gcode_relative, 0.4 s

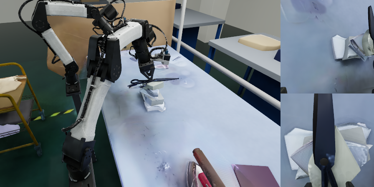R 375 3 145, 28 -7 -96, -28 -96 -1, 38. L 318 247 216, 56 -49 -67, -28 -87 41, 94. Camera 81 -664 570, 28 76 -59, 94 -34 0

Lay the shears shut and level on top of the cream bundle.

T1 G91 G1 X-9.0 Y-25.7 Z48.2 A7.2 B-8.8 C4.6 S56.7
T2 G91 G1 X0.0 Y0.0 Z0.0 A0.0 B0.0 C0.0 S93.9
